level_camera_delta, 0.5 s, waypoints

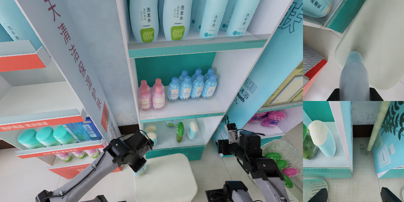R 359 682 334, -7 67 74, 100 0 9, 73. L -84 704 238, 18 97 16, 68 -1 -73, 39. Camera 884, -2 73 68, 100 3 0

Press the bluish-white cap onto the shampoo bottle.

R500500500500500500501 L501491500501501500461
